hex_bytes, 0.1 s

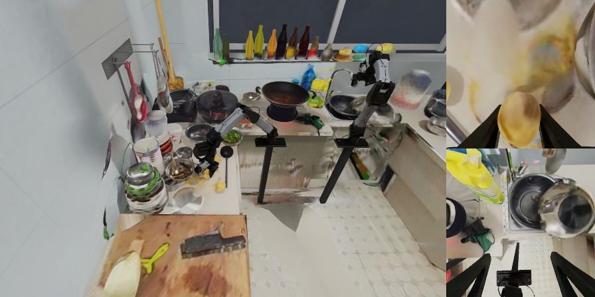R 934 710 1436, 2 89 45, 100 0 -4, 92. L -100 1001 880, -16 96 -24, -81 1 58, 53. Camera 1019, 0 67 74, 100 1 0

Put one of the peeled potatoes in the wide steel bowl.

80080080080080080000080781974D7F77F0833DDB
